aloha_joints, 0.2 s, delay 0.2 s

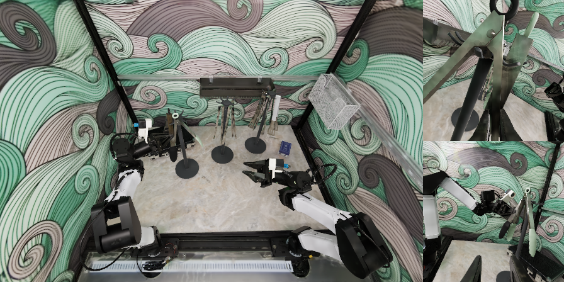R joints 20 69 25 76 -59 17, 210 -72 329, 11 96 28, 97 -17 20, 31. L joints 16 80 49 49 75 -39, 357 236 345, 50 -86 9, -82 -44 37, 11. Camera -130 60 887, 65 0 -76, 0 -100 0
[0.275, 1.395, 0.850, 0.856, 1.301, -0.682, 0.12, 0.356, 1.208, 0.438, 1.329, -1.027, 0.296, 0.33]

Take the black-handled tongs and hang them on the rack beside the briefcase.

[0.275, 1.395, 0.846, 0.843, 1.303, -0.675, 0.32, 0.356, 1.208, 0.438, 1.329, -1.027, 0.296, 0.32]
